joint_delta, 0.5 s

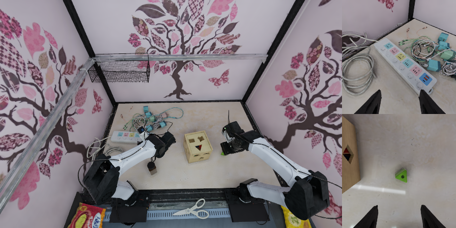R joints 18 67 49 -58 8 7, 225 -254 126, 28 -5 -96, 17 -98 10, 60. L joints -43 80 52 -57 -61 -83, 270 248 178, 64 60 -48, 68 -73 -1, 52. Camera -139 85 884, 65 -1 -76, -2 -100 -1

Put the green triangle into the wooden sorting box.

R423539438602424407501 L500500500500500500499
